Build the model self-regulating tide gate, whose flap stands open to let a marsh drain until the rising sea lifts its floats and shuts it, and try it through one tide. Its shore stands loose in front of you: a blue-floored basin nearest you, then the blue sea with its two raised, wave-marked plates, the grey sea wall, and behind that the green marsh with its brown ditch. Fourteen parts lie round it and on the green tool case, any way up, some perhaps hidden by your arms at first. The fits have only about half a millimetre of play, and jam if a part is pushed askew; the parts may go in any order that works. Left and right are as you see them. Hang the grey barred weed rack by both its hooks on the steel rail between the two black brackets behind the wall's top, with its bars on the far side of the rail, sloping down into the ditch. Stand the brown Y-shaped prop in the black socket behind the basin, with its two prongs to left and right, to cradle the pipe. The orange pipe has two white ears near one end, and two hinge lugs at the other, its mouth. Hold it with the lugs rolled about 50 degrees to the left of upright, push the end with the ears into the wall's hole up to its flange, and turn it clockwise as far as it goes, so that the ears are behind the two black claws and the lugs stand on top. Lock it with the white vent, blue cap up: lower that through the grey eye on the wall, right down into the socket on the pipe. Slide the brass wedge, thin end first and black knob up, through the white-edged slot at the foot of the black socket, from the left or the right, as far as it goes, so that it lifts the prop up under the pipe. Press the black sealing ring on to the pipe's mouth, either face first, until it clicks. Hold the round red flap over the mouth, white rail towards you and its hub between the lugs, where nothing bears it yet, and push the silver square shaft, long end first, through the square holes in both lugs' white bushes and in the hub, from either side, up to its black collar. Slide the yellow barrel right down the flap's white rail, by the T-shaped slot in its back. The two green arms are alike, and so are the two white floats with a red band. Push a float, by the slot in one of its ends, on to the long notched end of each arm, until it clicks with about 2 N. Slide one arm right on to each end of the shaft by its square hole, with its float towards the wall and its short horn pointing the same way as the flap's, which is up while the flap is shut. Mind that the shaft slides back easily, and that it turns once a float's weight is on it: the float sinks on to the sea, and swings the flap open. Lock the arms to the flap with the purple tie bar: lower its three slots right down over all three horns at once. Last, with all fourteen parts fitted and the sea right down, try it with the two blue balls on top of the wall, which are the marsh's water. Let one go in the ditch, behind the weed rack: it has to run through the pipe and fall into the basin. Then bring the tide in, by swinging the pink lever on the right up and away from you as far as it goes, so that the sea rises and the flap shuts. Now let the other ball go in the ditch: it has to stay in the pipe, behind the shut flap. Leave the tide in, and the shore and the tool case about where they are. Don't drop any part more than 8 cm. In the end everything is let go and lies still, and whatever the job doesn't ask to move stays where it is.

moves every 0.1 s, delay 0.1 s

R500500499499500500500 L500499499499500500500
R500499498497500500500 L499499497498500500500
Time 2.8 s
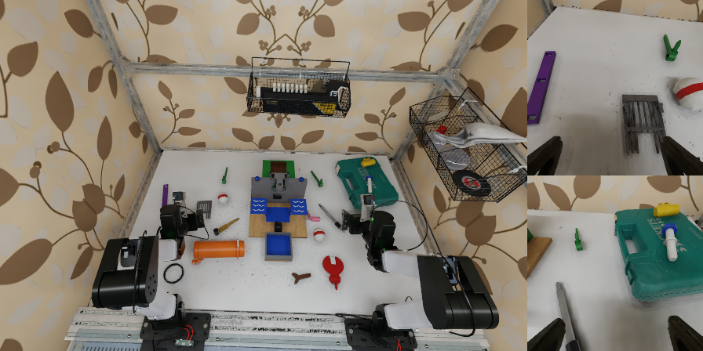C550 R588701373497543590600499503094 L430707377496552585600494508095

R500492498 L499492497497500500500
R500482499 L500483498
R499471501499500500500 L500474500498500500500
R499468501498500500500 L500470501
R498465501493500500500 L503469502493501499500
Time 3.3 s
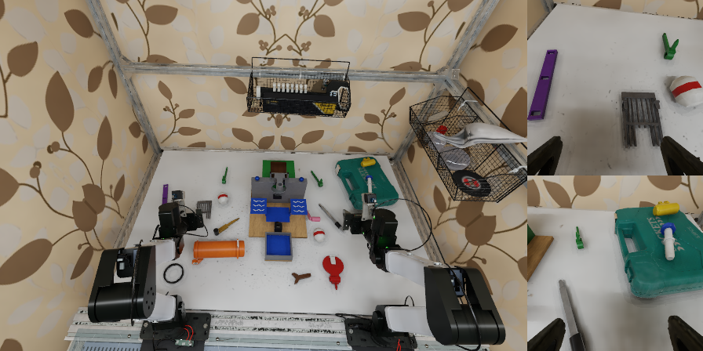C550 R588697372497545589600499503094 L430703375496555584600494508095

R497466499489500501500 L505469501488501499500
R496461498484501502500 L508464503484502499500
R494460495480501502500 L510462502480502499500
R493463489476502502500 L513463495476502499500
R494468483472503502500 L513466489473502500500
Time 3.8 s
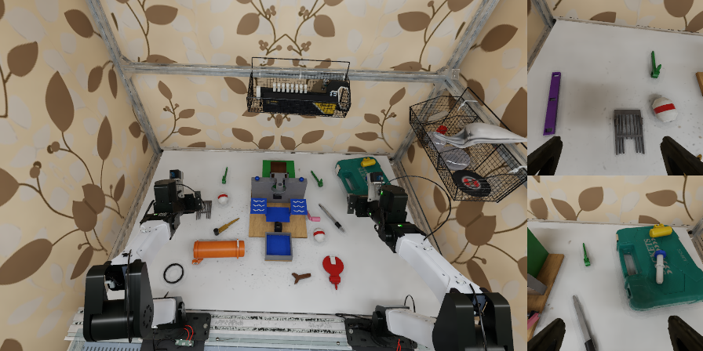C550 R587676375496553585600501504094 L432684381499562579600494506095

R495477475468504501500 L514473479469502500500
R496484470464505500500 L513476471467502501500
R496487462463505499500 L513474461467502501500
R497487457462506498500 L513470454468502502500
R498485457466505497500 L513468453472503502500
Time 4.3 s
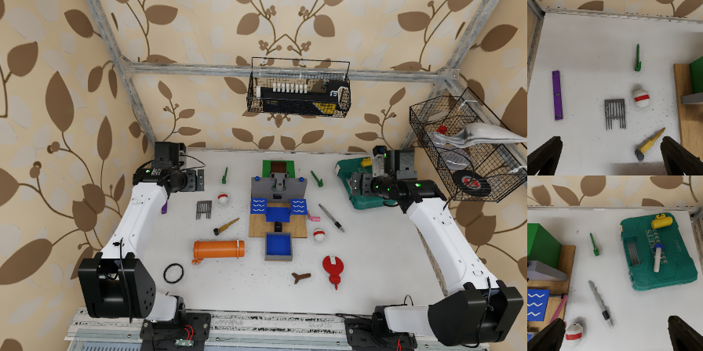C550 R583658373497575566600504501094 L439664380502580560600496502095

R498483459469504496500 L512466455475503503500
R498486467477503497500 L509474464481502503500
R498488475484502497500 L506481473487501502500
R501497480489502498500 L502495479489500502500
R502501486492502498500 L499501485492499501500
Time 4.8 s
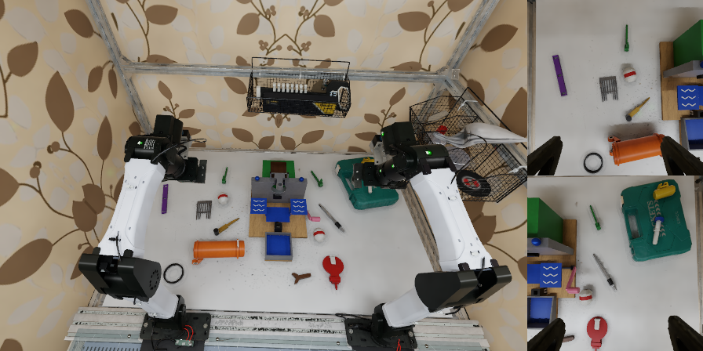C550 R581648366499589546600502498094 L444648372503589546600498496095

R502503490494502498500 L498503491494498501500
R502502494496502498500 L498502494496498501500
R501500496 L498501496498498501500
R501499497 L498500497
L499499498
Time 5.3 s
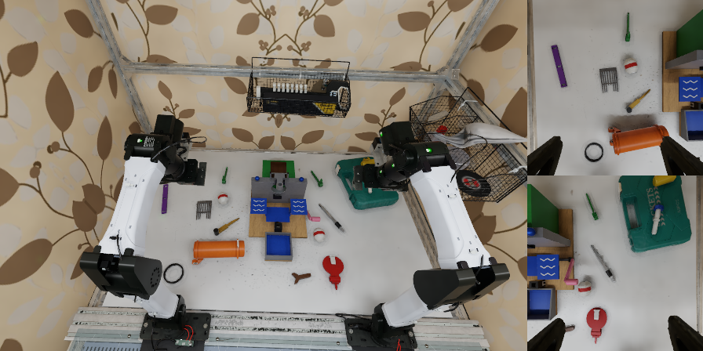C550 R581648364500591541600501497094 L444649369502591541600499497095

hold
hold
hold
hold
hold
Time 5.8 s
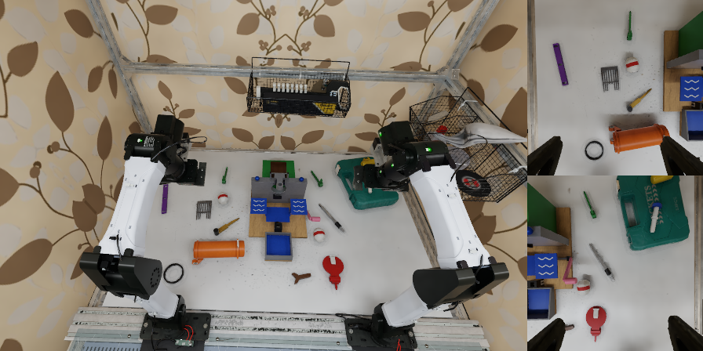C550 R581648363501591540600500496094 L443649369501591541600500498095

R498498501503493505500 L499502505500499500500
R497497501505487509500 L497504509499498500500
R497496497512477514500 L497518521499497499500
R499493491520470518500 L496531530498496499500
R494491484529464518500 L497551535497496499500
R488488482536460517500 L496564537496495500500
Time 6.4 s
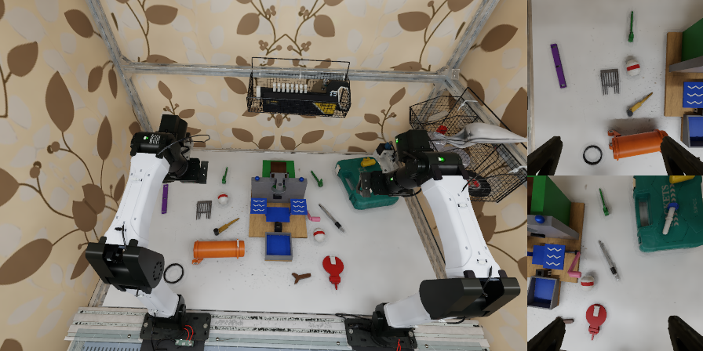C550 R584651360484588544599512511094 L444654374501592539600499500095

R481491482540460513500 L495571535497495500500
R480492483542461510500 L494570535499495500500
R481495485542466506500 L493569531501495500500
R484496487541470504500 L493569529501495500500
R490500491537476503500 L493564523501496500500
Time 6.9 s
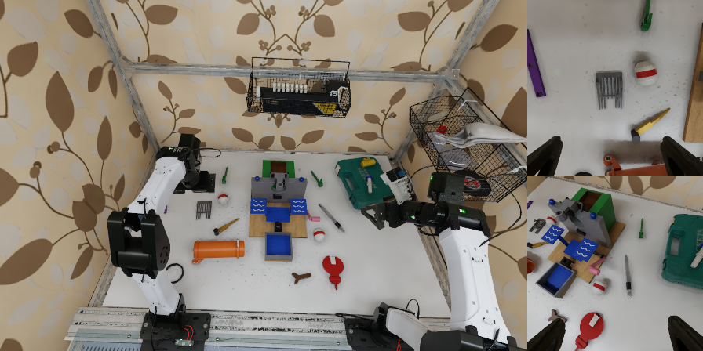C550 R583656349454564561586514550094 L443683383498596529600500504095

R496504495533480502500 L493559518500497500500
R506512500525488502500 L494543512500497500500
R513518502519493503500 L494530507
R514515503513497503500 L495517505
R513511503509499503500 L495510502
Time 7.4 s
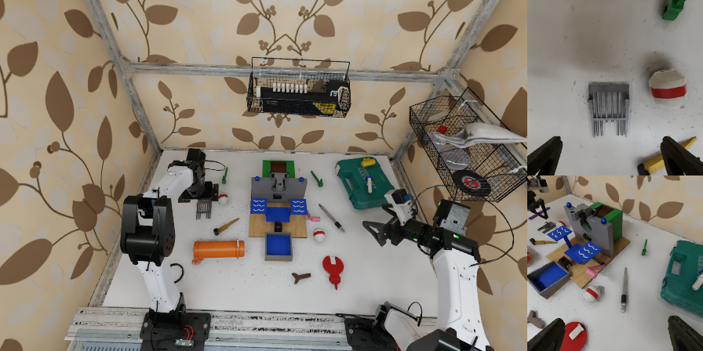C550 R586666347445547569579503561094 L443702387498596526600501507095

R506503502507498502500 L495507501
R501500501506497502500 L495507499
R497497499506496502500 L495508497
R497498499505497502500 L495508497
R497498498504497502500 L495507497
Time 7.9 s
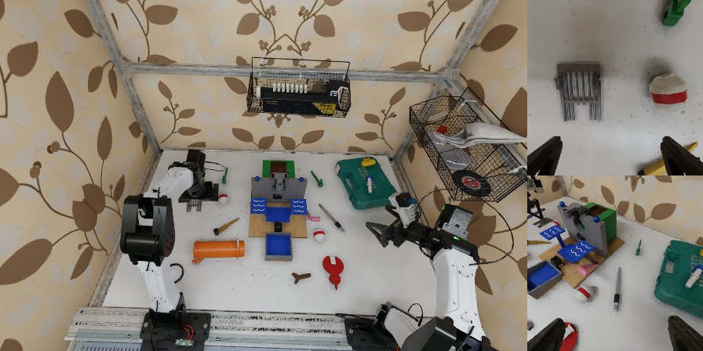C550 R589668349446544571580501560094 L442703388498596528600500508095

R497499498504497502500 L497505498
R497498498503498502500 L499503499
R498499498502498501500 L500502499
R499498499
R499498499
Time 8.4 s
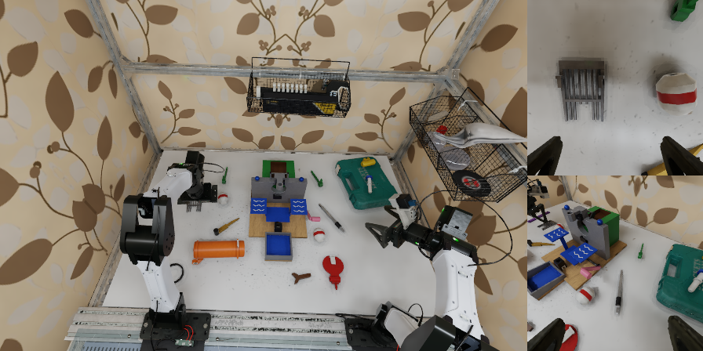C550 R589668348443541571578501562094 L441704387497596527600501508095

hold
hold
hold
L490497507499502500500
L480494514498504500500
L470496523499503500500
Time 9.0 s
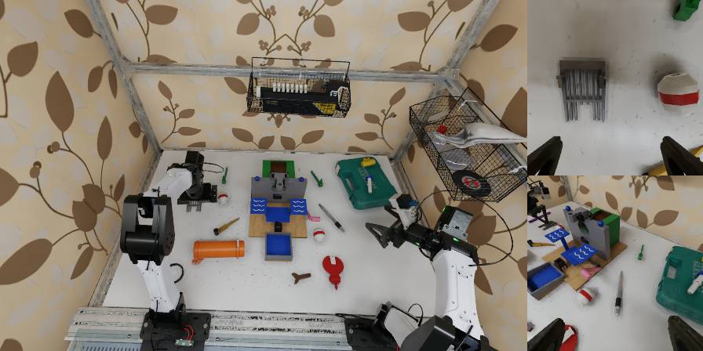C550 R589667348443541571578500563094 L440705388497596526600501509095

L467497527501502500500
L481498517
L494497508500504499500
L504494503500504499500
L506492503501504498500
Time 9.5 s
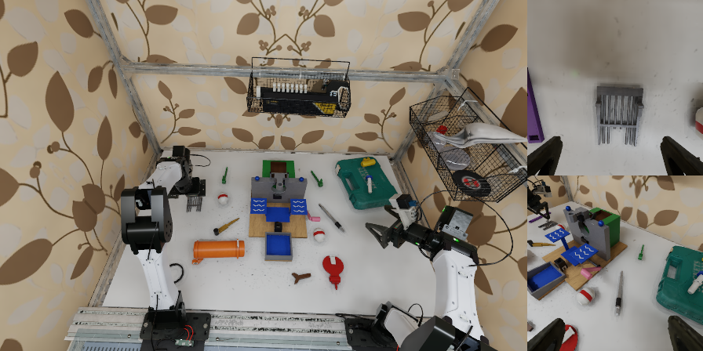C550 R588667348443541571578501563094 L429706394495597525599502511095

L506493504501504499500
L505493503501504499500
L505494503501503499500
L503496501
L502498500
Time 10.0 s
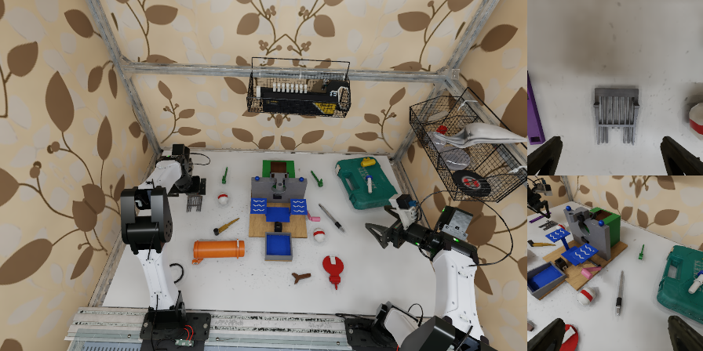C550 R588668348443541571578501563094 L429705395496596526600501509095

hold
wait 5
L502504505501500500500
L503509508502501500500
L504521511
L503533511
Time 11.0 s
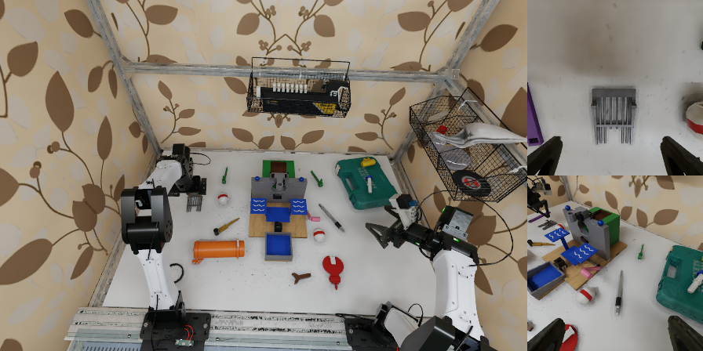C550 R589667348443541571578501562094 L430705396497596527600501508095

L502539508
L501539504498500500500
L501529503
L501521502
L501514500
